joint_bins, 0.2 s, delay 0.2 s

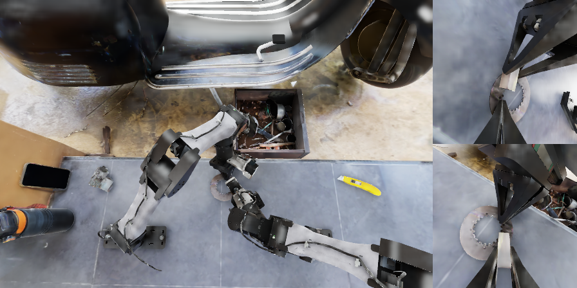R joints 73 69 14 2 31 26, 149 -63 22, 63 32 -70, 55 -83 11, 18. L joints -42 139 106 -85 33 87, 201 -30 16, -67 -11 -74, -66 54 52, 0. Camera 87 1 775, 30 1 -95, 2 -100 -1

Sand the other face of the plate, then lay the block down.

142 142 143 111 138 146 15 128 128 128 128 128 128 0
